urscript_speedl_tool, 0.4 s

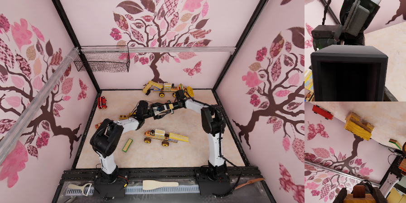R 61 754 532, -95 27 -16, 28 49 -83, 31. L 88 696 502, 89 18 41, 29 47 -83, 59. Camera 887, 0 77 63, 100 0 0

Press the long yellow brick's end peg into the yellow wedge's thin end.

speedl(in_tool([-0.017, -0.010, -0.040, 0.09, 0.05, -0.27]), a=5) # right
rq_move(206) # right
speedl(in_tool([0.006, 0.003, -0.055, 0.00, 0.01, 0.01]), a=5) # left
rq_move(91) # left
